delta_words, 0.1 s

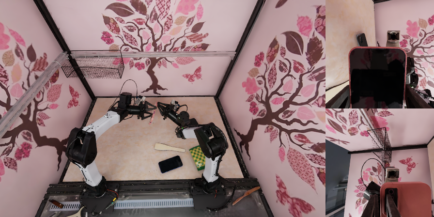R -21 632 553, -77 -26 58, -30 95 3, 14. L -62 659 520, 93 33 18, 34 -94 -4, 74. Camera 893, 0 77 64, 100 0 0

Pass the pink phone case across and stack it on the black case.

R up 2 near 1 tipaway 1 tipleft 1 close 1 L right 22 down 2 near 19 cw 4 close 11
